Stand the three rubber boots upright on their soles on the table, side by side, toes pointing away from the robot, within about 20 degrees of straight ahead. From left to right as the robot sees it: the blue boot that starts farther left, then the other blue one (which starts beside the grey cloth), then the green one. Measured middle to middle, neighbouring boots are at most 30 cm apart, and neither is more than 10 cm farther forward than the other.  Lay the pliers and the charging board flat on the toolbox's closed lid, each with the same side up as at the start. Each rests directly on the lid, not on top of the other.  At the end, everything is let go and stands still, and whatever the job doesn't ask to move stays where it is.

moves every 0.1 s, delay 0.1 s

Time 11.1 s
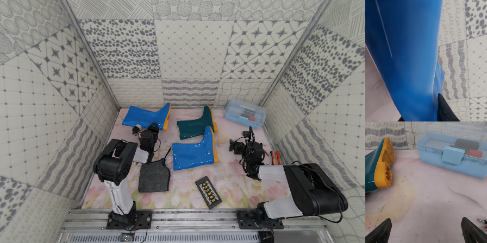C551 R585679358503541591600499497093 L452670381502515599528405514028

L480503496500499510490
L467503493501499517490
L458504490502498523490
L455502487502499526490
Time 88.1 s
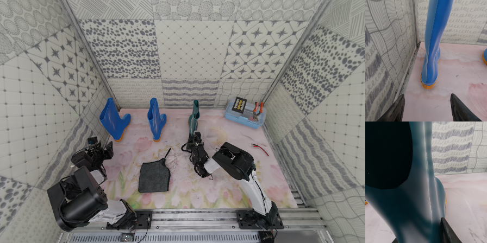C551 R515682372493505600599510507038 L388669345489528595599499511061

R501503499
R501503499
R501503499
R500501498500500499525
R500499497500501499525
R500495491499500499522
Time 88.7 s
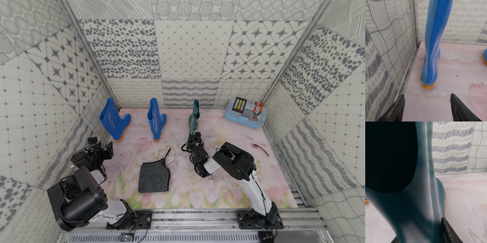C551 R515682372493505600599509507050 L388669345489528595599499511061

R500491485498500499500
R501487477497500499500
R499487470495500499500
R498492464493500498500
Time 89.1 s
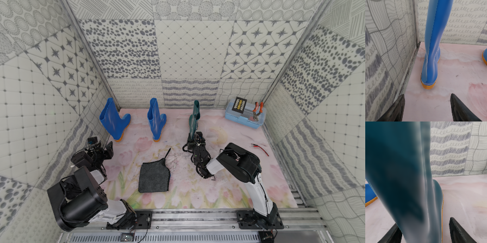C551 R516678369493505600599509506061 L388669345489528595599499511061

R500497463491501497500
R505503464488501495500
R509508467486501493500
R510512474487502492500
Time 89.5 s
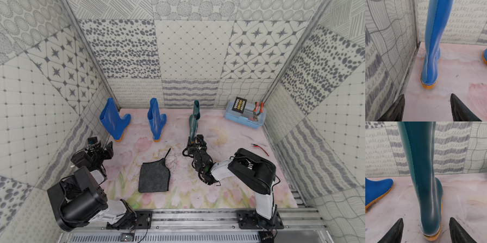C551 R516671357491512599599509508061 L388669345489528595599499511061

R510515478488502492500
R509519480489502492500
R510519481489501492500
R508515483491501493500
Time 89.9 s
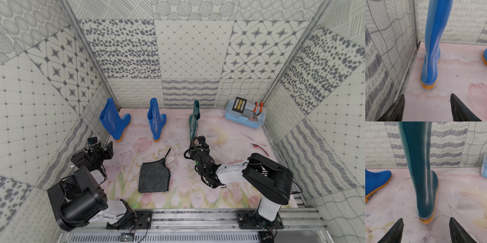C551 R518670351491520598600505508062 L388669345489528595599499511061

R507512486493501494500
R506512487494501495500
R506512487494501495500
R506511488494501495500
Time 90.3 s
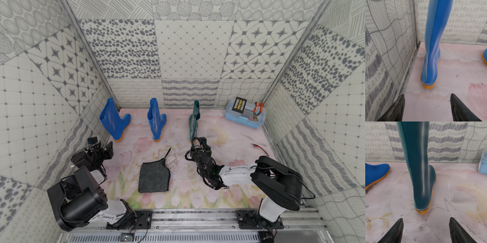C551 R521671347492527596600502508062 L388669345489528595599499511061

R505509488495501495500
R503509491496501496500
R503511493497501496500
R502511495497502497500
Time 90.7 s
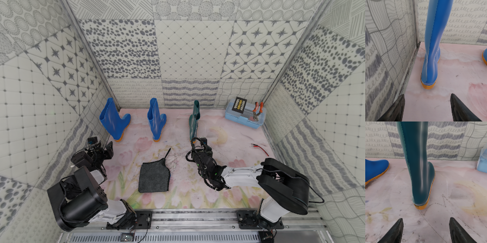C551 R522670345492530595600500508062 L388669345489528595599499511061

R502509495498502497500
R501508496499502498500
R500506496
R500506497
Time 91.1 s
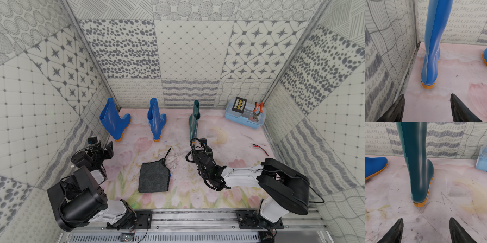C551 R522671345493532595600499508062 L388669345489528595599499511061

R501506499
R501506500
R501506500
R500506500
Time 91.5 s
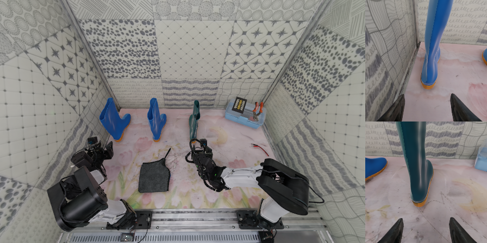C551 R522672344494531595600499506062 L388669345489528595599499511061

R499504500
R499502500
hold
hold
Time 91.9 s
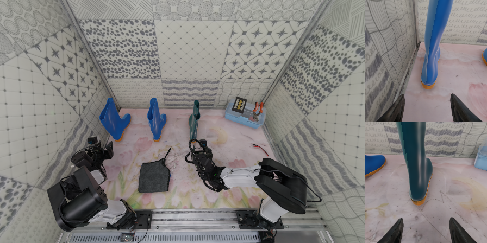C551 R522673344495532595600498506062 L388669345489528595599499511061

hold
hold
hold
hold
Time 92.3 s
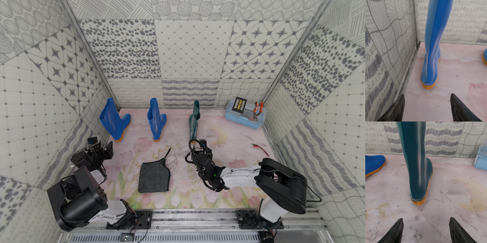C551 R522673344495532595600498506062 L388669345489528595599499511061

hold
hold
hold
hold
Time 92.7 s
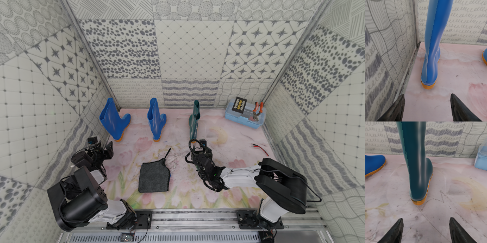C551 R522673344495532595600498506062 L388669345489528595599499511061

hold
hold
hold
hold
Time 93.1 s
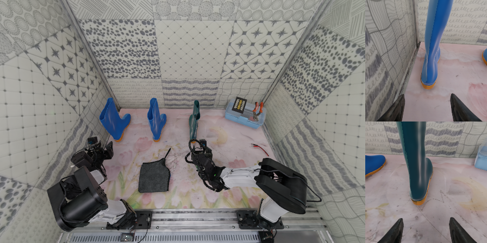C551 R522673344495532595600498506062 L388669345489528595599499511061

done
